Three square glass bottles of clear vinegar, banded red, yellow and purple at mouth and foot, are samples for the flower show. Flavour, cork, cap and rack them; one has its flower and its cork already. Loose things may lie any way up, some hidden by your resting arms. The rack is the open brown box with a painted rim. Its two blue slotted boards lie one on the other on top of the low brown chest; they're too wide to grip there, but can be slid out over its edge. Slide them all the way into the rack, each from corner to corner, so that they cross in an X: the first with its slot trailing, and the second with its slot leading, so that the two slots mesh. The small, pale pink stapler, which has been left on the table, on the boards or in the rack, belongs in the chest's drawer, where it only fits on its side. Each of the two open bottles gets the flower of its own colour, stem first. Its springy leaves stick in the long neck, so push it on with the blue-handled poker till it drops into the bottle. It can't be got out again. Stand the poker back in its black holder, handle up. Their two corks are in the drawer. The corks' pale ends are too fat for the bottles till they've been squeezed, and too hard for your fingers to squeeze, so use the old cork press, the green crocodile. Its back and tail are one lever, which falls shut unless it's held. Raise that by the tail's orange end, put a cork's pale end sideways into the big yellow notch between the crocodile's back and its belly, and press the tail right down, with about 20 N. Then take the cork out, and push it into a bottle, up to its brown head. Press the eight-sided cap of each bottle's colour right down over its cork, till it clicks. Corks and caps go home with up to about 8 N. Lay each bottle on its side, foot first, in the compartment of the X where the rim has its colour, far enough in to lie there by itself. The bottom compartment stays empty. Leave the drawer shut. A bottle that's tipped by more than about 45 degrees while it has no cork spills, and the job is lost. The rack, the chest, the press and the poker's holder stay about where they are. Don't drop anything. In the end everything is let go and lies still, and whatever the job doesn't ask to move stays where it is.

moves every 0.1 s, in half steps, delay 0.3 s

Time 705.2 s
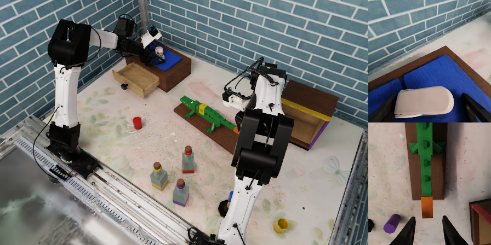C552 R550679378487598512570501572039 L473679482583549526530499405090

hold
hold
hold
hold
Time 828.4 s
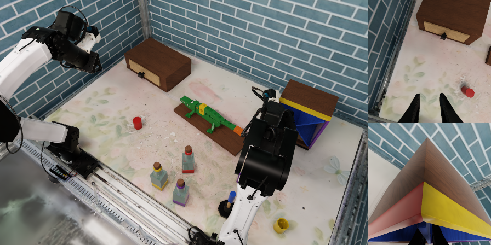C552 R593673390571524566559429461025 L419652427520582554594500466030

R497508495
R479502481
R462498463
R447498449498502504500
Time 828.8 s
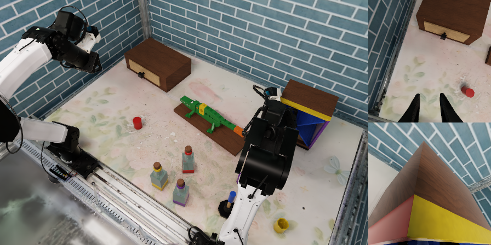C552 R593673390572524566559429461026 L419652427520582554594500466030

R438484448501502504500
R452488460503502515500
R467512464500506527500
R470538448495510548500
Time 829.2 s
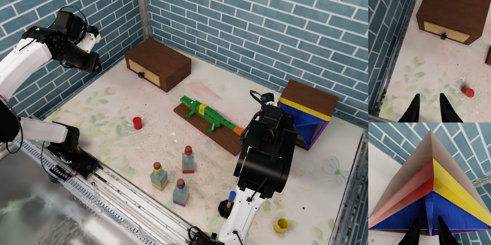C552 R589676385571527565560429463026 L419652427520582554594500466030

R460560430489510564500
R449556411490512576505
R442554401492514582505
R439558391490518586508
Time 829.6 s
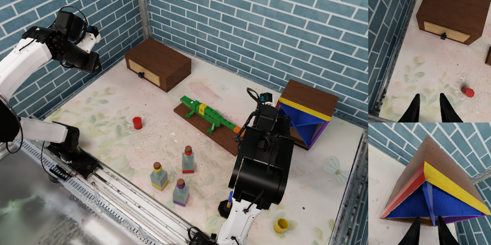C552 R585674381569533564567438460026 L419652427520582554594500466030

R433564386486522591505
R425570381484526598508
R420568380484532602506
R415558381485540606510
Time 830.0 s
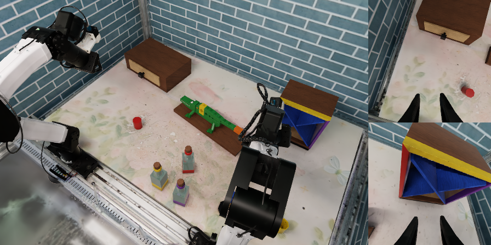C552 R579675369558555560581468452035 L419652427520582554594500466030

R413544385484548609507
R412532391484558612509
R409530393481566614506
R408530398476574615508
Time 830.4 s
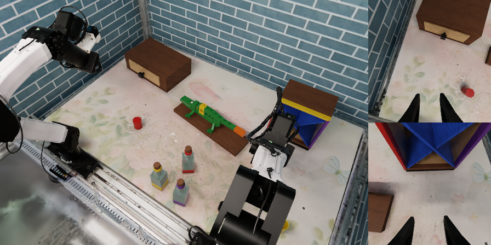C552 R573681355540577550579499439044 L419652427520582554594500466030

R407532404472578616506
R409534417465584616506
R409532427459588615500
R411522443458586606500
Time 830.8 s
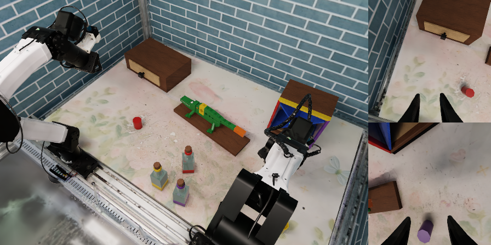C552 R568683343514591539547529417055 L419652427520582554594500466030

R414510455459582598500
R419496469460572585500
R426488479463564575500
R435482488470546561500
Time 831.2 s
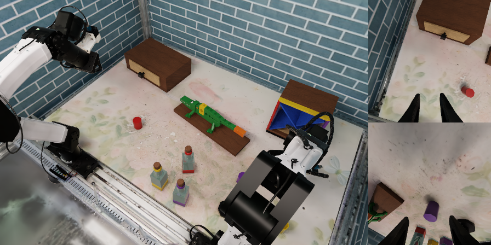C552 R562688337483595527494527404059 L419652427520582554594500466030

R441480490475532547500
R444494486481516536500
R440508481485506528500
R444512476487500524500
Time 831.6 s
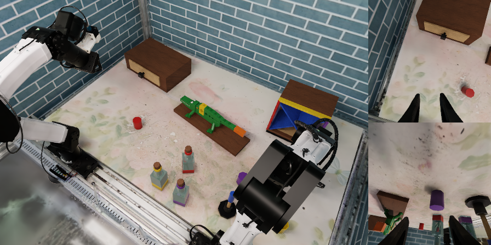C552 R559687338467591525461512408059 L419652427520582554594500466030

R445512475486498522500
R450508472486498522500
R451506473486498522500
R450506472486498522500
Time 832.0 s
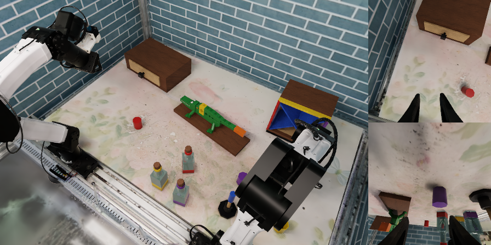C552 R558687340464590526456509411059 L419652427520582554594500466030

R452504470486498522500
R455502471487498519500
R464500474489500515500
R474498481491500511500
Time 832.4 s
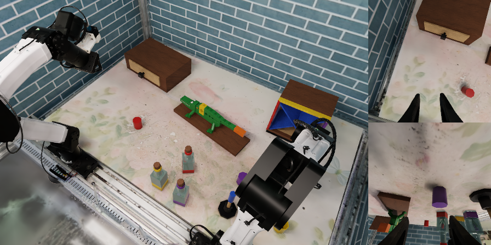C552 R556688339462589526456507410059 L419652427520582554594500466030

R485498486493500507500
R493496493
R498498497
hold
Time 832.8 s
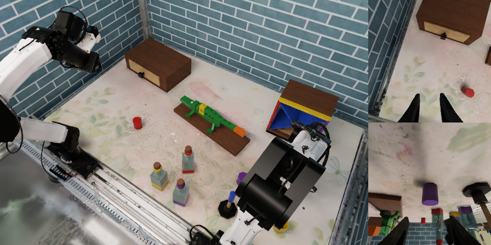C552 R552688337457588522456501410059 L419652427520582554594500466030

hold
R504500502
R504500502
R504500502
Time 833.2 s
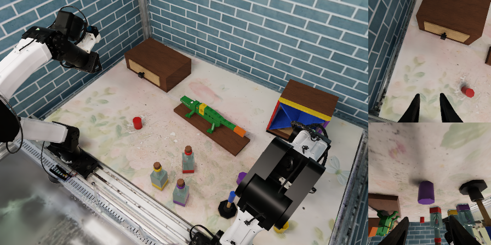C552 R551688336455587520456499410059 L419652427520582554594500466030

R504500502
R504500502
R504500502
R504500502
R503514515504502495500
R503530528507504493500
R494544529507504495500
R482554520
R484544512501502502500
R487532509
R493524510
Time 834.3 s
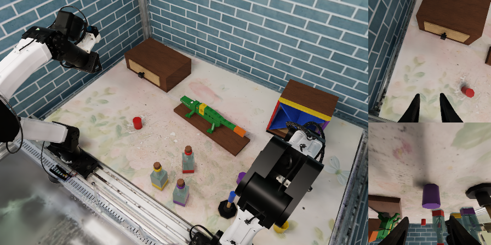C552 R550692339457588522456501410059 L419652427520582554594500466030

R489526508
R483526504
R481526501500500503500
R487518499
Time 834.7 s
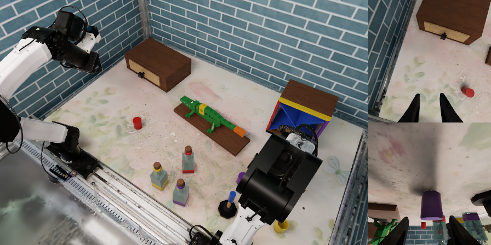C552 R548697340457588522456501410059 L419652427520582554594500466030

R493512500
R496508501
R496506501
R494506499
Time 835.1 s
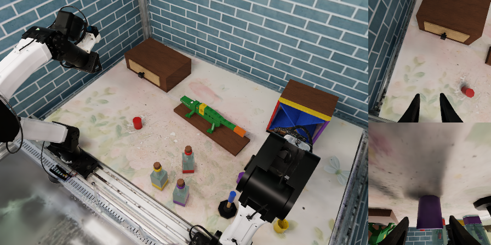C552 R546699340457588521456500410059 L419652427520582554594500466030

R496506498
R496504498
hold
hold
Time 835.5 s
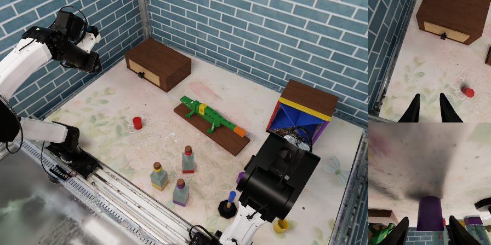C552 R546700340456587521456500410059 L419652427520582554594500466030

hold
hold
R500498500500500500460
R500498500500500500460
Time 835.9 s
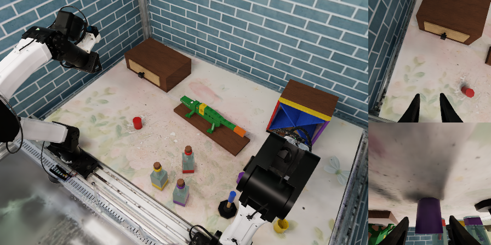C552 R546700340456587521456500410059 L419652427520582554594500466030

R500498500500500500474
R500498500500500500484
R500498500500500500484
R500498500500500500483
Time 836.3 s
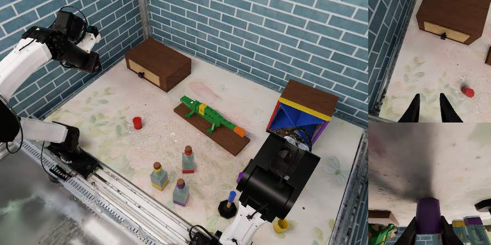C552 R546700340456587522456500410032 L419652427520582554594500466030

R495486493497500502490
R491476487493500505490
R488454484492498506490
R490432485493496505490
R480408485497484502490
R468392479498474501490
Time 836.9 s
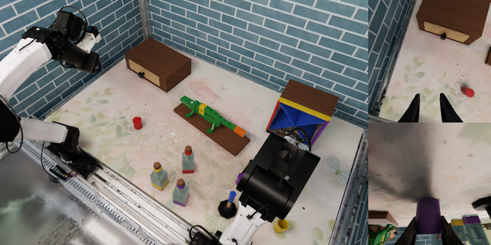C552 R545700339454587519456497410032 L419652427520582554594500466030

R434384466498460501490
R411382455497452502490
R392388449496448501490
R387394448497448500490
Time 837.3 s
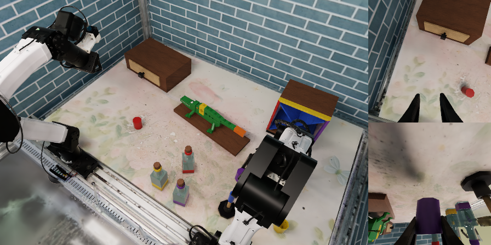C552 R542688338452586516462495408032 L419652427520582554594500466030

R385406449496448498490
R385412449498448497490
R389422454500450497490
R393432456502450496490
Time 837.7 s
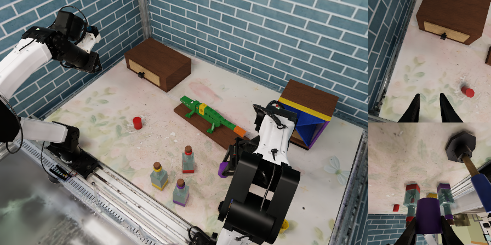C552 R524672334449586503488497401032 L419652427520582554594500466030

R407448463503454498490
R418458470505456497490
R443478482506466498490
R461492491506470498490
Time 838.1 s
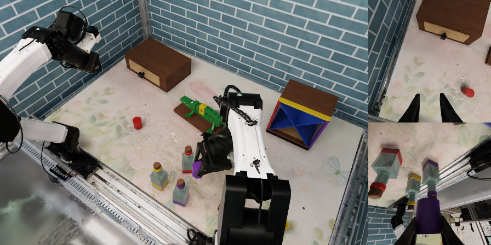C552 R502661327452587486525499403032 L419652427520582554594500466030

R485510496502484499490
R497518500500492497490
R503516500
R504512502
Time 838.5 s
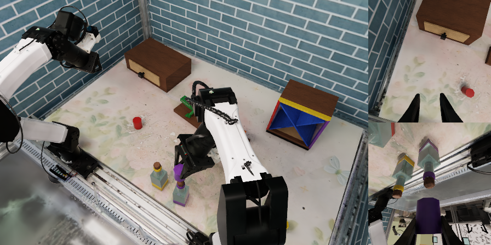C552 R494659324455587479540499409032 L419652427520582554594500466030

R504506502
R503502505
R504502502
R504502502
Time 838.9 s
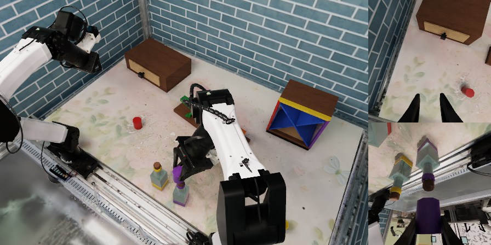C552 R494661324455587479541499409032 L419652427520582554594500466030

R504502502
R504502502
hold
hold
hold
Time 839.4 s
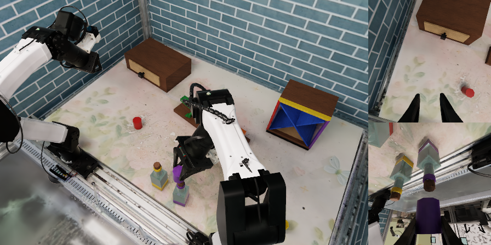C552 R494661324455587479541499409032 L419652427520582554594500466030

hold
hold
R501508502
R503516505504502502490
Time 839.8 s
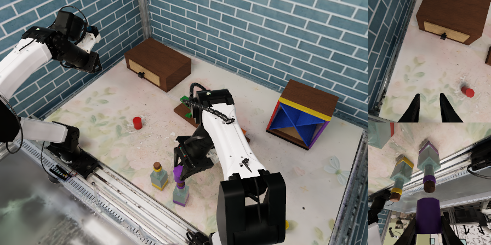C552 R494661324456587479542500409032 L419652427520582554594500466030

R503524500501502502490
R505524497498502501490
R502512499
R501504502
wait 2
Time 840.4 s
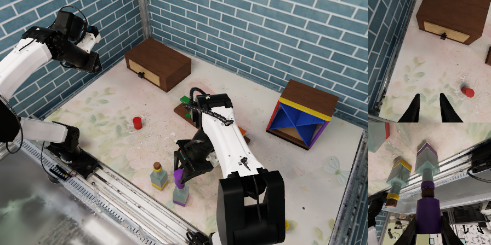C552 R494665324456587478543499410032 L419652427520582554594500466030

hold
hold
R500506503503502500490
R496512505
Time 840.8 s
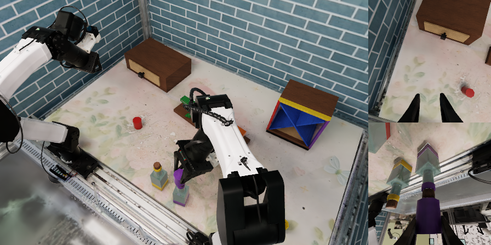C552 R494665324456587478543499410033 L419652427520582554594500466030

R496518505
R496518505504500502490
R499520506504500499490
R501522504
R510528503501500492490
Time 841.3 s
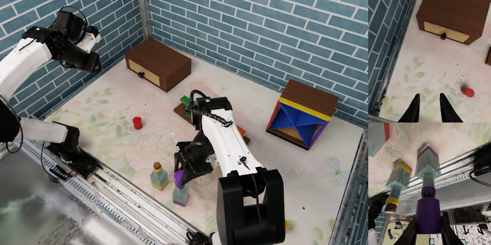C552 R494668324456587479543499410033 L419652427520582554594500466030

R520532500500498486490
R520530498497498485490
R521532492494498485490
R520530493494498485490
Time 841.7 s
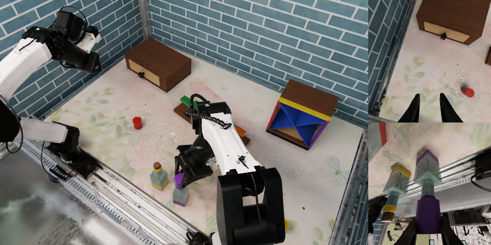C552 R495671324457588479543499410033 L419652427520582554594500466030

R520526493494498485490
R514530495495500489490
R509538496497500492490
R509536496495500493490
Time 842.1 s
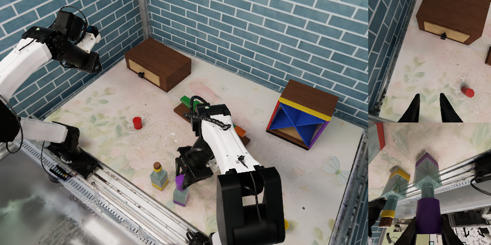C552 R495673324458588479543499410033 L419652427520582554594500466030

R508524497495500493490
R504512495495500496490
R497504495497502502490
R493500497
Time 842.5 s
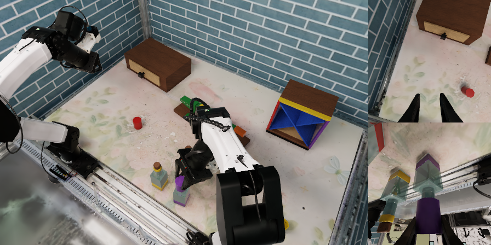C552 R495675324457588479543500410033 L419652427520582554594500466030

R492496499498502504490
R494496499
R494496499
R494498499
R494496499
R494496499
R494496499
R494498499
R494498499
R494498499
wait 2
